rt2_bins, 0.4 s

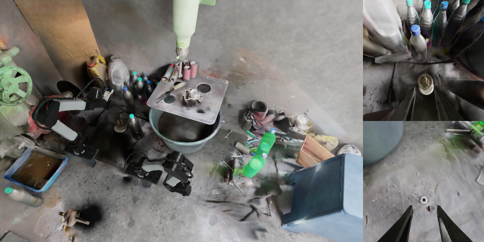R 94 -458 56, 63 -25 -74, -38 -92 -1, 46. L 361 183 288, 72 -8 -69, -15 -99 -4, 36. Camera -377 -610 1354, 56 21 -80, 34 -94 -1

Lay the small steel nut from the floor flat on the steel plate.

0 137 126 107 131 132 119 130 128 128 128 128 128 128 153
